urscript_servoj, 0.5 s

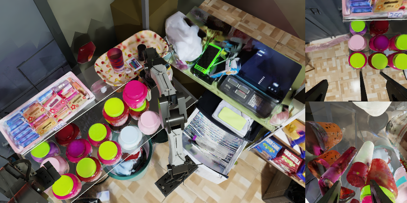R joints -25 121 105 -57 -6 65, 439 -374 197, 30 -2 -95, -95 -1 -30, 48. L joints 13 77 99 -84 6 11, 276 236 407, 49 1 -87, 1 -100 -1, 92. Camera -69 16 1231, 35 -29 -89, -64 -77 0
servoj([-0.4338, 2.1117, 1.8267, -1.0025, -0.1074, 1.1427]) # right
rq_move(123) # right
servoj([0.2265, 1.3396, 1.7279, -1.4599, 0.1042, 0.1965]) # left
rq_move(0) # left

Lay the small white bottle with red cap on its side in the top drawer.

servoj([-0.4203, 2.1569, 1.8415, -1.0055, -0.0841, 1.1486]) # right
rq_move(125) # right
